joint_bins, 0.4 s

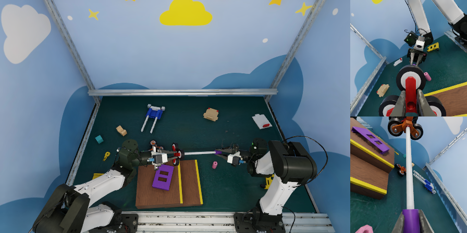R joints -3 106 23 64 -82 -61, 284 -159 108, 21 98 -5, 73 -12 67, 20. L joints -26 70 23 41 55 37, 220 47 210, 16 -98 -6, -85 -10 -52, 14. Camera -126 36 892, 63 1 -78, 0 -100 -1

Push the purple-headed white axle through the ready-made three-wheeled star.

128 128 128 128 128 128 0 120 124 126 126 113 128 0
